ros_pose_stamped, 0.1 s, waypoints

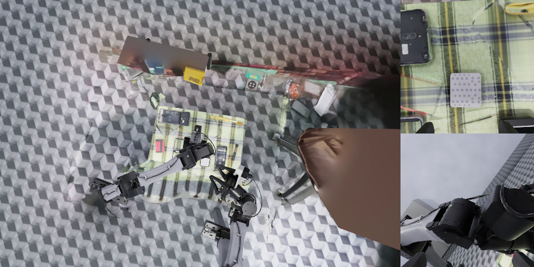R 307 -143 287, 39 92 6, 57 -19 -80, 80. L 407 -10 67, 46 9 -88, 16 -99 -1, 60. Camera 380 -46 1331, 5 2 -100, 35 -94 0
right_pose: {position: {x: 0.3072, y: -0.1430, z: 0.2871}, orientation: {x: -0.680, y: -0.080, z: -0.361, w: 0.633}}
right_gripper: {position: 0.0796}
left_pose: {position: {x: 0.4071, y: -0.0099, z: 0.0666}, orientation: {x: -0.967, y: -0.078, z: -0.241, w: 0.026}}
left_gripper: {position: 0.0604}

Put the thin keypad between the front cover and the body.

right_pose: {position: {x: 0.3072, y: -0.1430, z: 0.2872}, orientation: {x: -0.681, y: -0.080, z: -0.362, w: 0.632}}
right_gripper: {position: 0.0804}
left_pose: {position: {x: 0.4088, y: -0.0101, z: 0.0643}, orientation: {x: -0.968, y: -0.080, z: -0.237, w: 0.024}}
left_gripper: {position: 0.0602}
